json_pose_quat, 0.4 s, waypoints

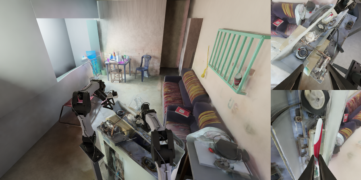R 360 52 123, 41 14 -90, 91 -5 41, 12. L 282 374 221, 35 -52 -77, -81 -58 2, 63. Camera -233 -323 855, 66 57 -49, 66 -75 0
{"right": {"position": [0.360, 0.052, 0.123], "rotation": [0.097, 0.697, 0.682, 0.199], "gripper": 0.012}, "left": {"position": [0.282, 0.374, 0.221], "rotation": [0.163, 0.839, -0.428, 0.294], "gripper": 0.063}}

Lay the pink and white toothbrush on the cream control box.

{"right": {"position": [0.372, 0.054, 0.101], "rotation": [0.100, 0.702, 0.679, 0.193], "gripper": 0.000}, "left": {"position": [0.282, 0.373, 0.220], "gripper": 0.061}}
